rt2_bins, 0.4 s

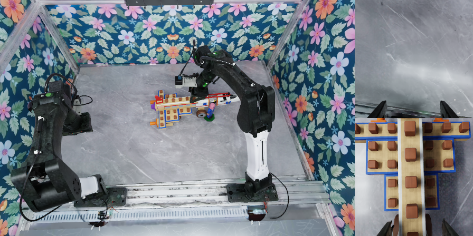R 407 -77 149, 2 39 -92, 100 1 2, 54. L 224 365 172, 14 3 -99, 17 -98 -1, 56. Camera -148 10 877, 51 -2 -86, -3 -100 1

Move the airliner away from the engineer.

0 128 128 127 128 129 128 112 128 128 128 128 128 128 107
